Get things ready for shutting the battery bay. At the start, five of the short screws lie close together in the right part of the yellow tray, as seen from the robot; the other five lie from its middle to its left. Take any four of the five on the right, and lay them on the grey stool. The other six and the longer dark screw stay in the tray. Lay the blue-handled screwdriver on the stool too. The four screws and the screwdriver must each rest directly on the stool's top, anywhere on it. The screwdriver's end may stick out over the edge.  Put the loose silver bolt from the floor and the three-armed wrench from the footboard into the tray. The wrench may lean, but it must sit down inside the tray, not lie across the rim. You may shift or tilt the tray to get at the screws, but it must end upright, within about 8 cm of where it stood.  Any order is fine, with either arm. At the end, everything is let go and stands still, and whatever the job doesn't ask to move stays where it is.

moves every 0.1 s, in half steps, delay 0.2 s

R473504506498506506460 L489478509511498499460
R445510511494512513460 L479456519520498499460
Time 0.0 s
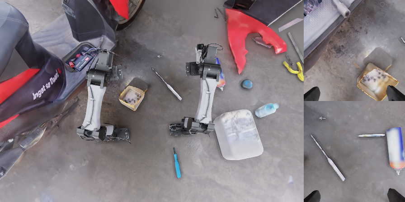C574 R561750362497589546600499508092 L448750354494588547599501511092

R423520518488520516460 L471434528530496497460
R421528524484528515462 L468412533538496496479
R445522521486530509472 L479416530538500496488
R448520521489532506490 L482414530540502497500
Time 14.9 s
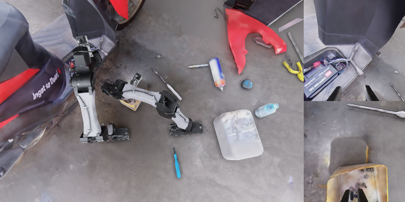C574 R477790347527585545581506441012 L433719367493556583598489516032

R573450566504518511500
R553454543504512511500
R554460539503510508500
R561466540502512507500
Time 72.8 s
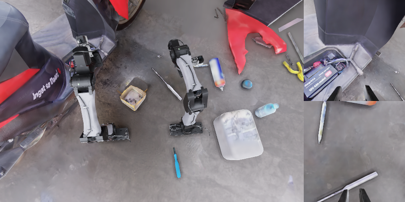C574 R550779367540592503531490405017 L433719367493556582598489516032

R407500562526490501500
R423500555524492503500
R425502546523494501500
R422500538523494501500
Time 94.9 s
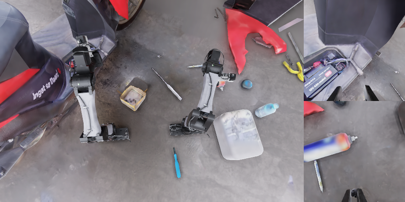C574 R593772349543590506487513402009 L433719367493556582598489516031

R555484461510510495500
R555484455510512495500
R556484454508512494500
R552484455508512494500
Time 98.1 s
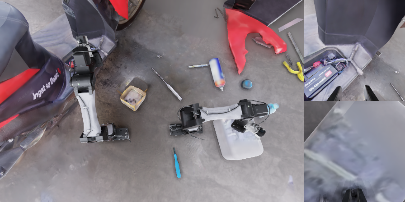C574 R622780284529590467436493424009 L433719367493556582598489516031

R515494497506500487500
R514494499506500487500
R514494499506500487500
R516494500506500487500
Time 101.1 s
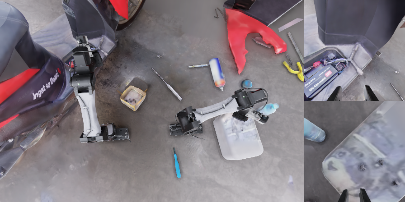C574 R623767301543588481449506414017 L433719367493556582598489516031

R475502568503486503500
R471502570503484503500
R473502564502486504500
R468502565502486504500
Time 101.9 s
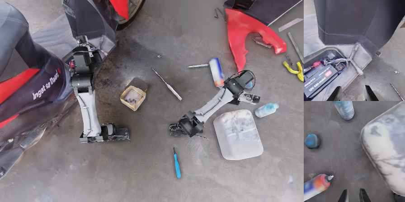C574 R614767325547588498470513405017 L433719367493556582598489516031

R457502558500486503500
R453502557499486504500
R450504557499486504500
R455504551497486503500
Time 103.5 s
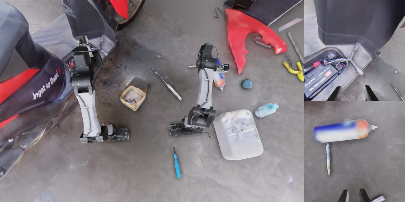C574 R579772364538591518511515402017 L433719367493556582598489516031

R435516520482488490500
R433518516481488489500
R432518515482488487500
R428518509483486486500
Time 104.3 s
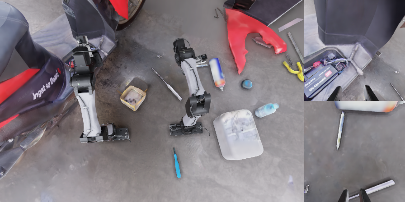C574 R553777374536591520531508405017 L433719367493556582598489516031

R427518492486486480500
R454512489487492481500
R456512483489492482500
R452512479490490481500
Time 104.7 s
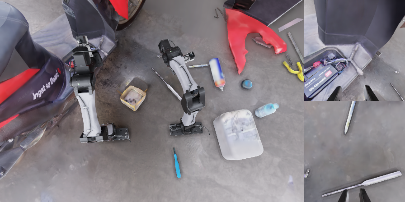C574 R538780376537590522541506409017 L433719367493556582598489516031

R433514479490486478500
R449514479489488480500
R454516476491490479500
R454512471491490479500
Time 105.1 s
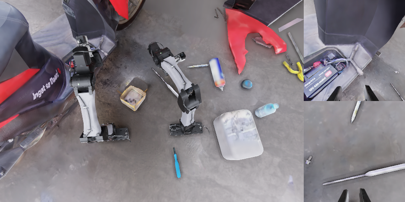C574 R527781375537590525548505413017 L433719367493556582598489516031

R441512467494486479500
R451512471494488479500
R458514466494488479500
R458510463496488478500
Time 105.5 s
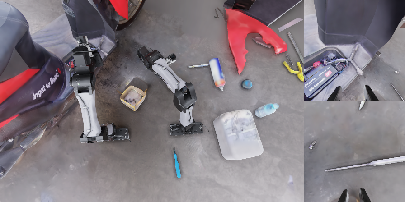C574 R515783372536589528555504417017 L433719367493556582598489516031

R443510459497486476500
R458510463496488478500
R462510459497488479500
R467508453499488480500
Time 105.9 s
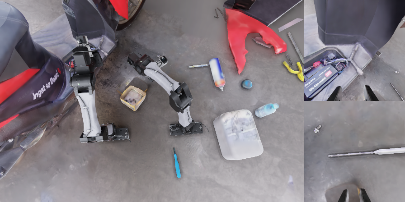C574 R504784367534588532562505422017 L433719367493556582598489516031

R455508448501486480500
R464508456499488480500
R467510453500488479500
R471510448501488480500
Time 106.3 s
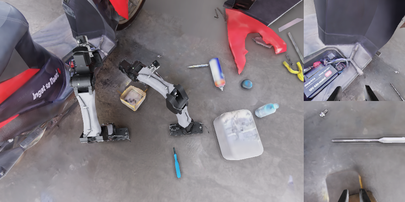C574 R494785361531588536568506427017 L433719367493556582598489516031

R463510439501484480500
R471510448501486480500
R478516446501488480500
R485518447503490479500
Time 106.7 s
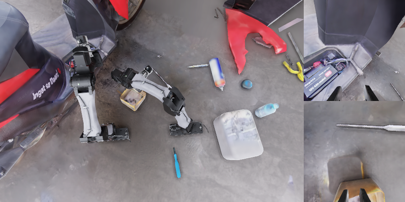C574 R485786353527587540574508433017 L433719367493556582598489516031

R485520444503488479500
R486522446503488479500
R502522462501492477500
R511526472501496474500
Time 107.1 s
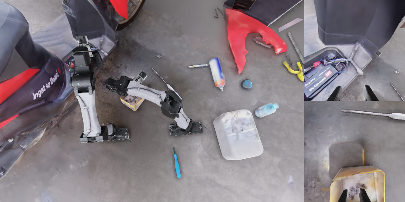C574 R479786345524587543578509438017 L433719367493556582598489516031

R514528475501496472500
R515530473501494472500
R516526472501494472500
R521522476501496472500
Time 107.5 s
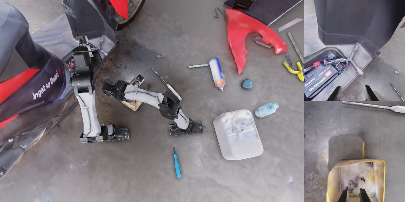C574 R477789342524587543579508439017 L433719367493556582598489516031

R523524480501496472500
R523526480501496469500
R524524478501494469500
R527520481501496472500
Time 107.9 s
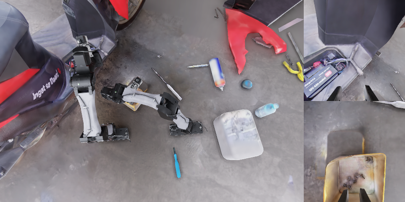C574 R475790339524587543580508440017 L433719367493556582598489516031

R529514485502496473500
R530512489502498473500
R532512491502498473500
R532512491502498473500
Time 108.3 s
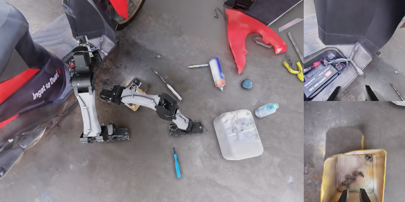C574 R474791338525587544581507441017 L433719367493556582598489516031

R532512491502496473500
R531510492500498476500
R527506494499498480500
R521500497499500486500
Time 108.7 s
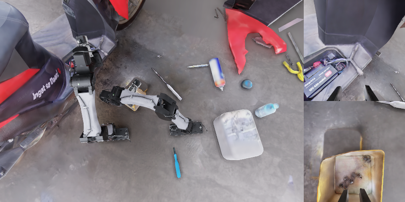C574 R476793337529585545581503442017 L433719367493556582598489516031

R514498499499500492500
R507498498
hold
hold
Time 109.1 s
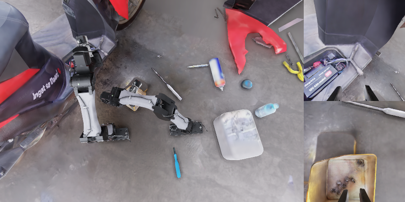C574 R478793337534583545581497442017 L433719367493556582598489516031

hold
hold
R498524511494510500495
R497542521493518499495
R496542523493520499500
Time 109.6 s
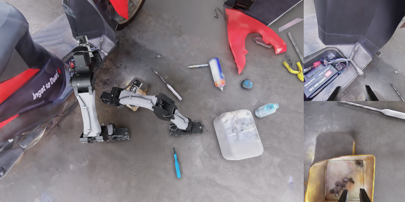C574 R479793337535582545581497442015 L433719367493556582598489516031

R496540526490524502500
R493530523491524508500
R493526520489522509500
R494526516491520508500
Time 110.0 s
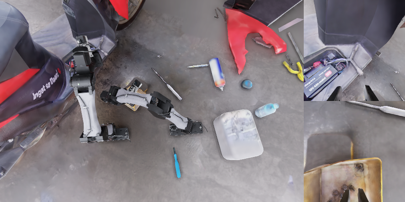C574 R479800340542581540576492436013 L433719367493556582598489516031

R494520513491518508500
R495516509491516508500
R499514504492514506500
R503516503490514505500
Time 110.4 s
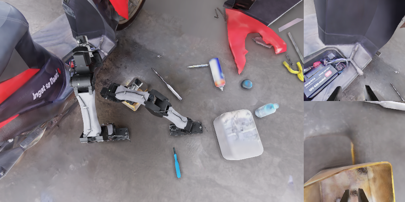C574 R479804342545582535572490431013 L433719367493556582598489516031

R503518503490514505500
R505518504489514504500
R503514503492512503500
R500508503493510505500
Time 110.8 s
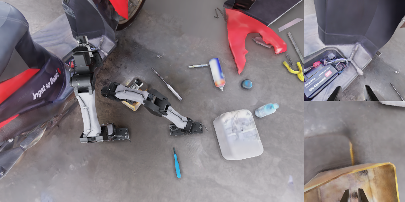C574 R480806343547583532569489429013 L433719367493556582598489516031

R499504502495508506500
R499502502495508506500
R499502502495508506500
R499502502495508506500
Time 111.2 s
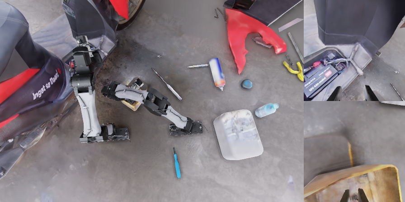C574 R480807343547582531568488428013 L433719367493556582598489516031

R499502502495506506500
R496500502496504505500
R494498500
R494498500
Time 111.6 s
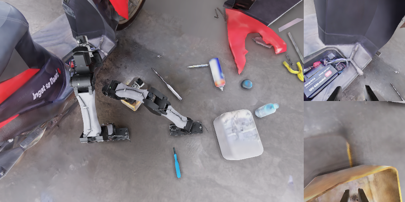C574 R481808343547584527566487426013 L433719367493556582598489516031

hold
hold
hold
R504506501500498497500
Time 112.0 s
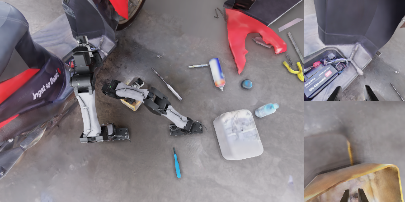C574 R480807343546585527566488426013 L433719367493556582598489516031

R509510502498498493500
R511516502497496492500
R513520501496496489500
R516520500496496489500
R516520500496496489500
R518520500495496488500
R520522499495496488500
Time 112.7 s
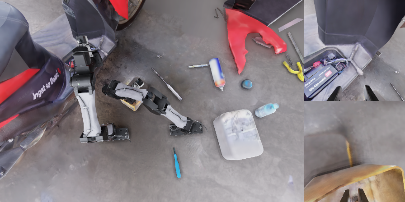C574 R480810343548584526565485426013 L433719367493556582598489516031

R521524500495496485500
R523524498495494485500
R523524498495496485500
R523522498495496488500
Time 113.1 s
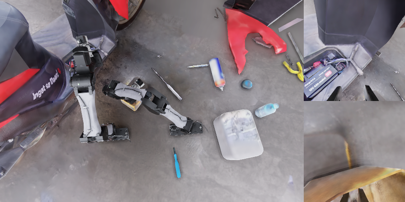C574 R481812343551583525565482426013 L433719367493556582598489516031

R521520500495496488500
R521520500495496488500
R520522499495496488500
R520524499495496488500
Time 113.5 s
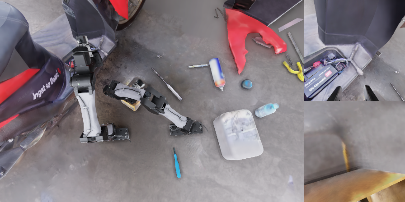C574 R482814343553581523564479426013 L433719367493556582598489516031

R520522499495496488500
R520522499496496489500
R517518499496496489500
R516514500498496490500
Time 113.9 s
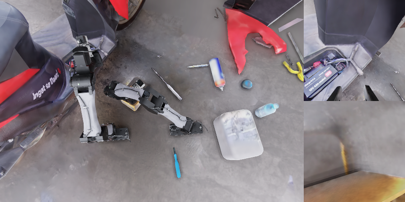C574 R483816343555580522563476426013 L433719367493556582598489516031

R513512501498496493500
R513508501498496493500
R511506502500496494500
R511506502500496494500
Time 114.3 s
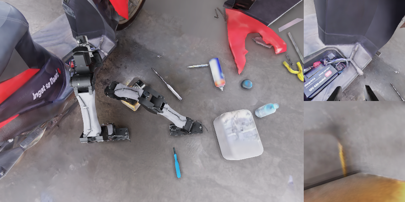C574 R484817343557579522563475427013 L433719367493556582598489516031

R510506501500496494500
R506504502
R502502504
R499500504
hold
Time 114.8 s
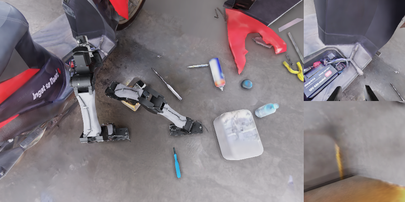C574 R486818342558578521563473428013 L433719367493556582598489516031

hold
hold
hold
hold
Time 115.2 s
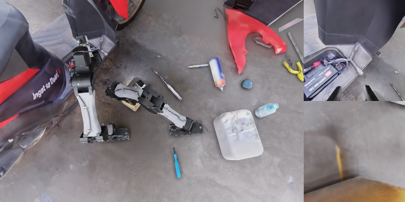C574 R486818343559578522564473428013 L433719367493556582598489516031

hold
R499504502
R500508503500500500500
R502512501500500497500
R503514503
R503512503500500497500
R502508504500500497500
R503506505
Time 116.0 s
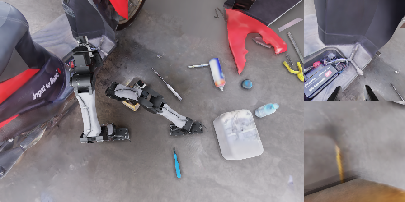C574 R486820343560577522563471428013 L433719367493556582598489516031

R503508505
R502508504500500497500
R502510504
R503508503
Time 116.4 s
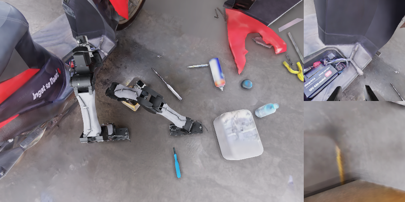C574 R486820343561576523563471428013 L433719367493556582598489516031

R500504503
R500506503
R500506503
R500506503
R500504503
R500504503
R500504503
R500504503500502500495
R500504503500502500495
R500504500500502500495
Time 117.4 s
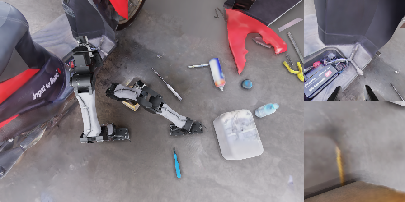C574 R487821343561575523563470429010 L433719367493556582598489516031

R500504500500502500495
R500504500500502500495
R498498499500502503508
R497492497500504506500
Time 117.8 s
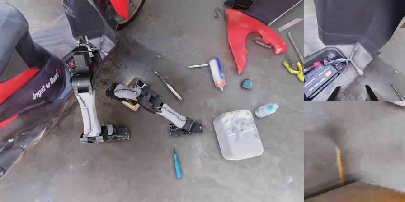C574 R487821343562575523563470429009 L433719367493556582598489516031

R494486498501504508500
R490480496499502510500
R487472497499502513500
R483464496503502515500
R480454496503502518500
R476446497504502522500
R470434498506502527500
R464422498509502532500
R457414497511504536500
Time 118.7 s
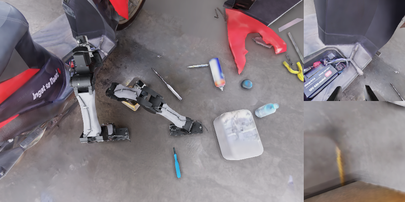C574 R486820343561576523564471429010 L433719367493556582598489516031

R456412496513504537500
R458410493513502537500
R464408490511500536500
R465400491513498540500
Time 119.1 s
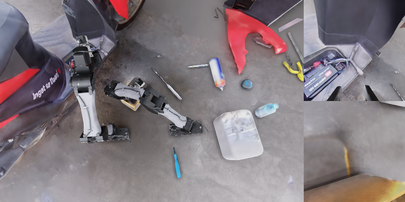C574 R483813345553580527566480427010 L433719367493556582598489516031

R464392490514496542500
R464384487514494544500
R466382484516492543500
R469408484514492536500
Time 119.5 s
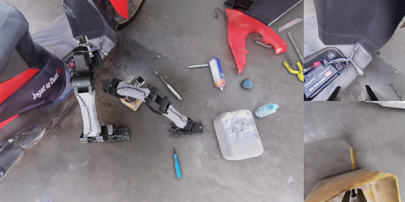C574 R481803346543585531568492427010 L433719367493556582598489516031

R473432485509494529500
R476454487506494521500
R479464490506496518500
R479464490506496518500
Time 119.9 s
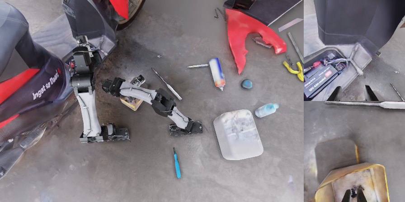C574 R479796345536587535569500428010 L433719367493556582598489516031

R479464490506496518500
R482464490504496517500
R488470492502498513500
R493484496501500508500
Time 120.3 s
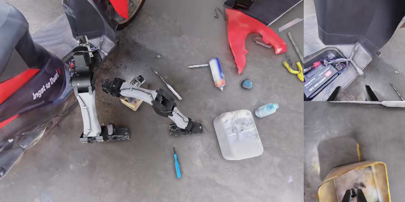C574 R478793344532587537570504429010 L433719367493556582598489516031

R496498499
R498504499
R498504499
R498504499
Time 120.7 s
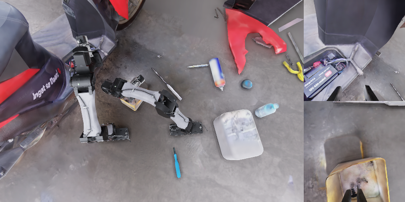C574 R477791344528588538570508429010 L433719367493556582598489516031

hold
hold
hold
hold
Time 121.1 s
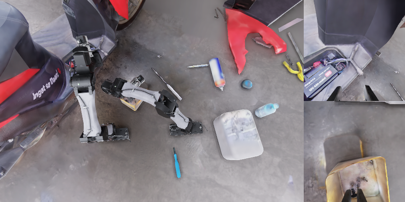C574 R477791344528589537570508429010 L433719367493556582598489516031

R520488520502504501500
R538476538502510504500
R556466551503514505500
R574462561503518505500
R582466558502516504500
R561482537498510499500
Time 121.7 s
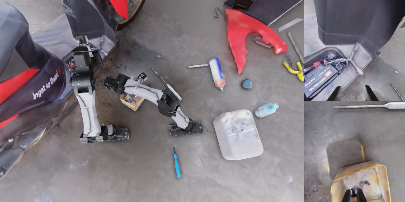C574 R482786350527589536565511425010 L433719367493556582598489516031

R562490533497510497500
R567494532497510497500
R583490535497514497500
R569488531498512499500
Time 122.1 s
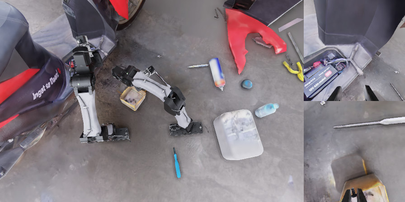C574 R491783357528590535560512421010 L433719367493556582598489516031

R567486526500512500500
R573492523498512499500
R587492525498514499500
R571492522500512497500
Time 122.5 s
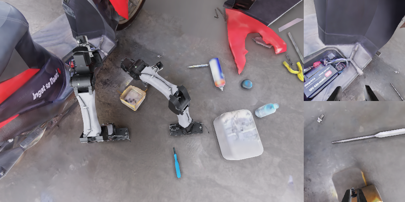C574 R501780362530590533553513416010 L433719367493556582598489516031

R571492516500512497500
R573494513498512499500
R589494514498514499500
R576494513498512499500
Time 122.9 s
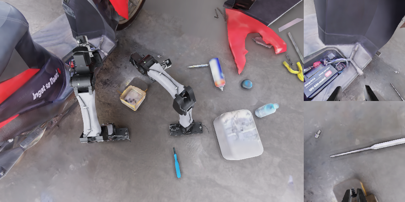C574 R512778365532590530546513412010 L433719367493556582598489516031

R573494508501512498500
R574496503500512497500
R588498499498514499500
R574496503500512500500
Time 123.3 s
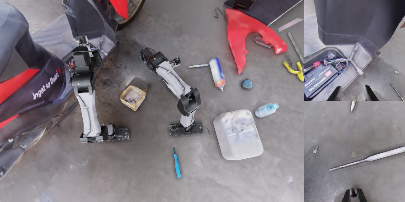C574 R524775368534590528539514409010 L433719367493556582598489516031

R572496496500512500500
R573498492500512500500
R587500488498516499500
R570500492500512497500
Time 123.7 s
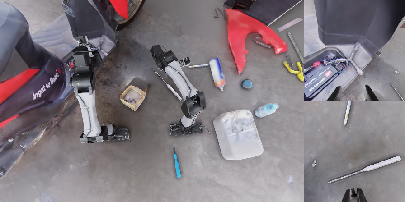C574 R536773368535590526531515406010 L433719367493556582598489516031

R567500487501512498500
R571502482501512498500
R586502477501516498500
R567500484501514498500
